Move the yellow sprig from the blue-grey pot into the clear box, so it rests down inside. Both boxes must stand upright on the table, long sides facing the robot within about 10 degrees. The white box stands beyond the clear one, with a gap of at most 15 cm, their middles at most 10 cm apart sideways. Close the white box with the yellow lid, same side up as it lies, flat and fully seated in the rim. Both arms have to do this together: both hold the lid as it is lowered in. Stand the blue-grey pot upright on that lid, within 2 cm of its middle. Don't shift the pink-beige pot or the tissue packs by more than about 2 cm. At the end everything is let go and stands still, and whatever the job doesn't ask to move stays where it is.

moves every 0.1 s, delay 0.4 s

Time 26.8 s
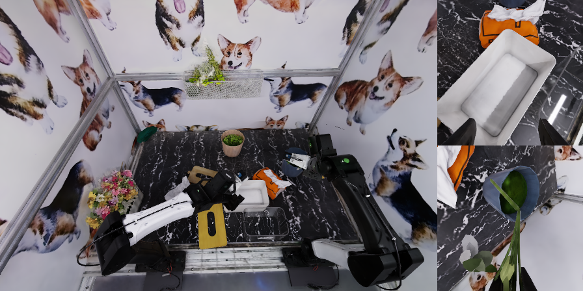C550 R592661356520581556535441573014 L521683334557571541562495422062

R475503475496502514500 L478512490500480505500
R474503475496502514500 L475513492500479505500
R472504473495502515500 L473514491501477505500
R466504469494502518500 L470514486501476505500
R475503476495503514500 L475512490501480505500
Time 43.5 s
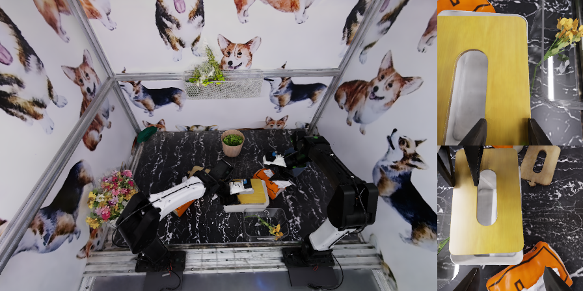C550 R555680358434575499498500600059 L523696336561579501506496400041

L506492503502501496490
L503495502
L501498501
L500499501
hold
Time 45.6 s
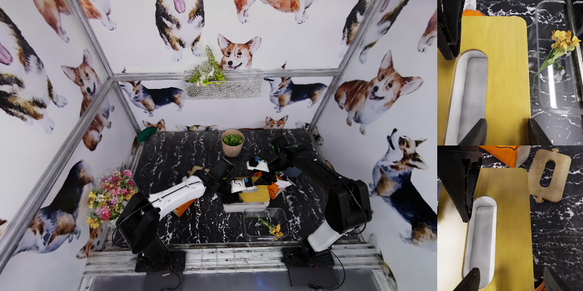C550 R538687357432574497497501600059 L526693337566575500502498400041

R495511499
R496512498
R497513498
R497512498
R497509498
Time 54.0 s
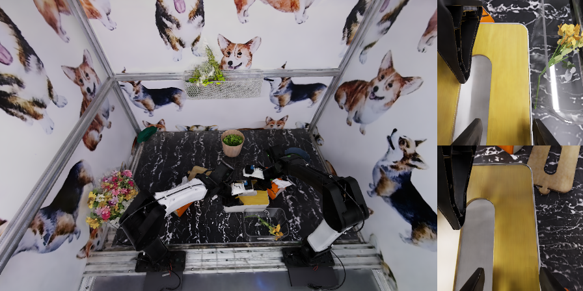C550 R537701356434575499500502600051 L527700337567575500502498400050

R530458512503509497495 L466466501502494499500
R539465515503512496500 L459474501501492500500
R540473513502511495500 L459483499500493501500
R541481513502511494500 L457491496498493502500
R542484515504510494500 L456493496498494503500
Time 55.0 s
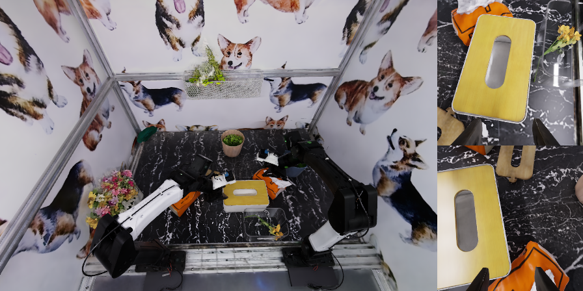C550 R555684365440579513520500598042 L505682338567573513519500402050

R546497520505510493500 L478498493
R545500521504509493500 L485499493498500501500
R531501515503506495500 L490500494
R528503514503505495500 L494499496
R526503513504505495500 L497500496
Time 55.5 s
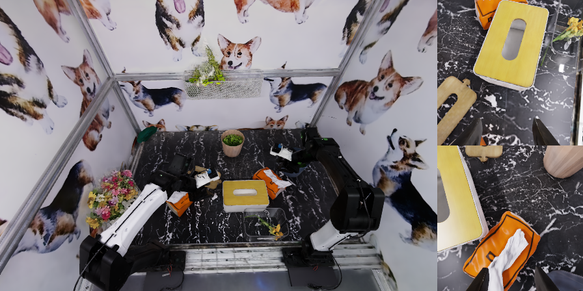C550 R572681372448582525535494594042 L491678338565574518527500404050

R527504515504506495500 L498500497
R526504515504505496500 L498500498
R522504514504504496500 L498500498
R519503512503503497500 L498500499
R517502511504503497500
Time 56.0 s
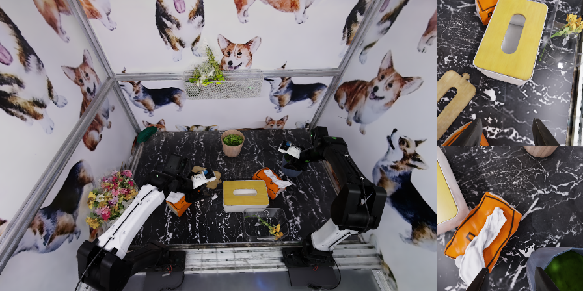C550 R582683375454584530543492590042 L489678337565574518528499404050

R516502511503503497500
R516502511503503497500
R516503510503503497500
R515503510503503497500
R513501508503502497500
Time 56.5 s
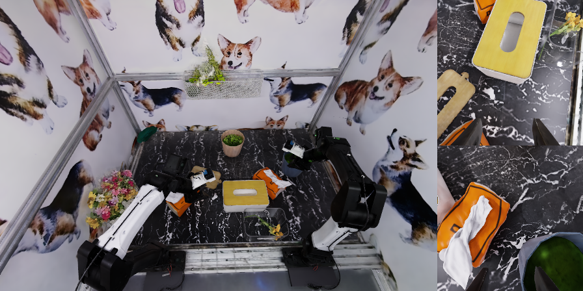C550 R587685378457584532546490588042 L488678337565574517527499404050

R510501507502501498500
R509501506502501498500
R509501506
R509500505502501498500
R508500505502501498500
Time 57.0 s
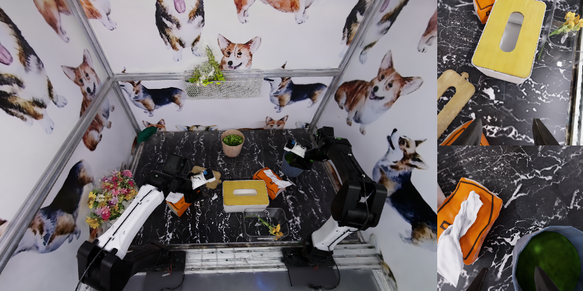C550 R589686379459584534548488587042 L488678337565574517527499404050

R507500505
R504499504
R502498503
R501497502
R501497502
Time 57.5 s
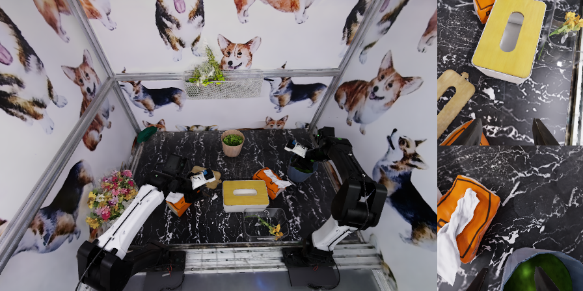C550 R591686380460585535549488587042 L488678337565574517527499404050

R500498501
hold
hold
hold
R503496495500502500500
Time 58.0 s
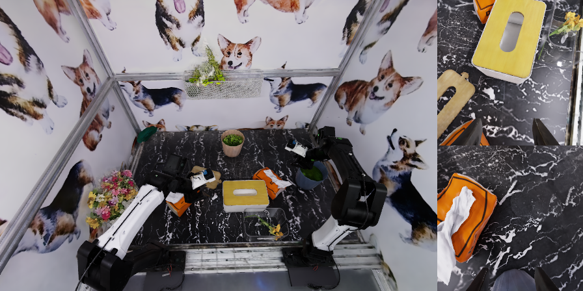C550 R591686381460585536548486586042 L488678337565574517527499404050

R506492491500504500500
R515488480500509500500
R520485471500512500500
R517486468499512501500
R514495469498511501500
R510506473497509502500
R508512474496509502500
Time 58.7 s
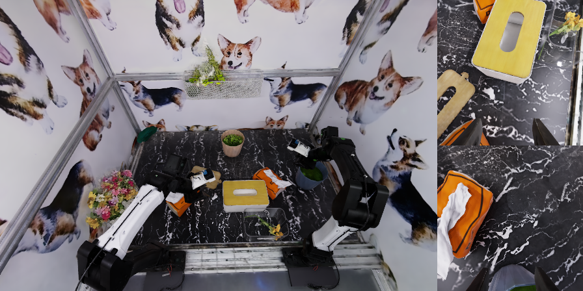C550 R596683378463584540553484583042 L488678337565574517527499404050

R507509479497508502500
R506505484499507501500
R504502488500506501500
R503504490500505501500
R502506491500505501500
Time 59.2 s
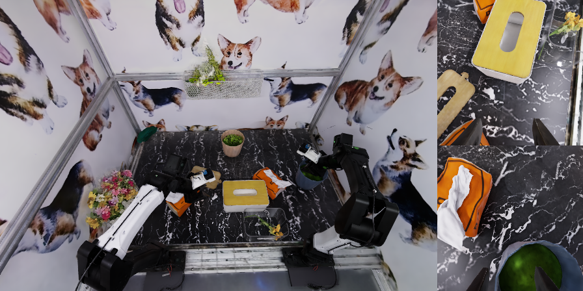C550 R602683369468585542562486577042 L488678337565574517527499404050

R502507491500505501500
R502507490500505501500
R501505492500504500500
R500503494500503500500
R499501495
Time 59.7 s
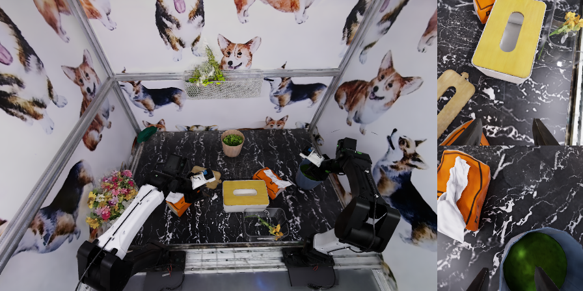C550 R604685367470585544566486574042 L488678337565574517527499404050

R498501495
R498501495
R498501495
R498501495
R499501497
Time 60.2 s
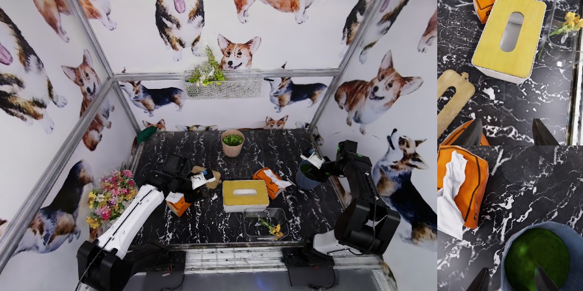C550 R605686366471585545567485572042 L488678337565574517527499404050

hold
hold
hold
R501509501
R501518502
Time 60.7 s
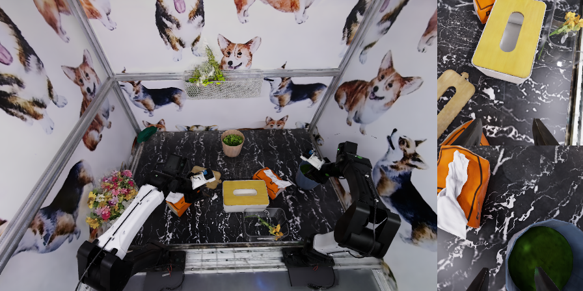C550 R605686364471585545569486571042 L488678337565574517527499404050

R501523502
R502522503
R503518505
R503515505
R503514505
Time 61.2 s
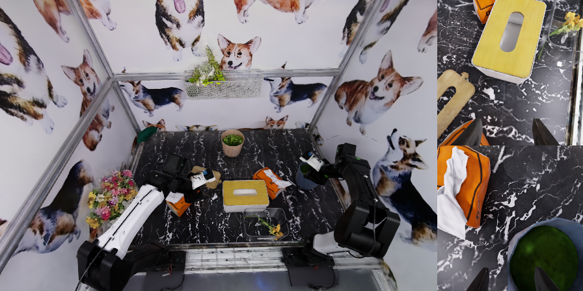C550 R604690364471585544569487571042 L488678337565574517527499404050

R502511504
R502511503
R501512503
R501513502
R501513502
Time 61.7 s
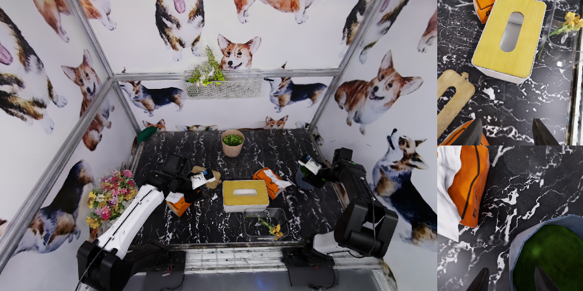C550 R605695364471584545569485571042 L488678337565574517527499404050

R501510502
R501507502
R500505501
R500505501
R500506500
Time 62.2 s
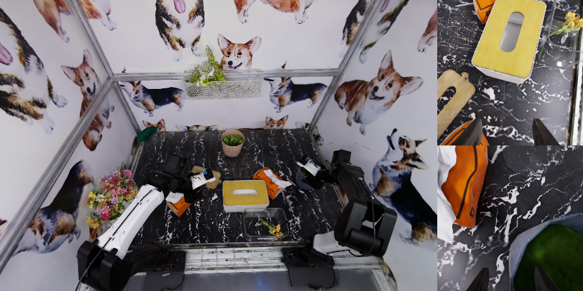C550 R605698364472584546569485571042 L488678337565574517527499404050

R500505500
R500503500
hold
hold
hold
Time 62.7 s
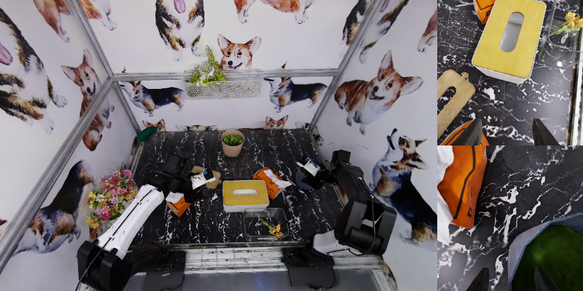C550 R605699365471585545569485571042 L488678337565574517527499404050

R500500500500500500460
R500500500500500500460
R500500500500500500480
hold
hold
